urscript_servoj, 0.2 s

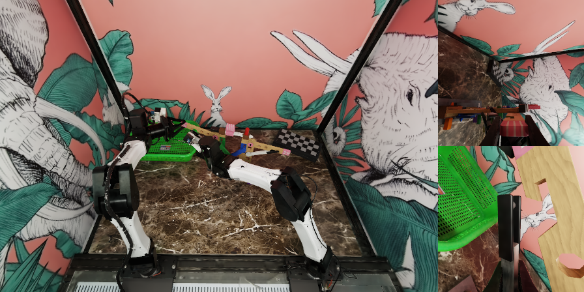R joints 50 127 101 6 31 -38, 478 119 207, 91 27 -30, 40 -57 71, 15. L joints 7 107 81 7 64 -62, 498 212 284, 51 -85 -14, -9 -21 97, 26. Camera -122 54 879, 64 0 -77, 1 -100 1
servoj([0.8768, 2.2229, 1.7653, 0.1064, 0.5436, -0.6622]) # right
rq_move(215) # right
servoj([0.1278, 1.8673, 1.4143, 0.1242, 1.1251, -1.0854]) # left
rq_move(183) # left

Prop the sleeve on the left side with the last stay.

servoj([0.8757, 2.2174, 1.7447, 0.1439, 0.5391, -0.6514]) # right
rq_move(255) # right
servoj([0.1314, 1.8842, 1.4325, 0.1199, 1.1405, -1.0930]) # left
rq_move(255) # left
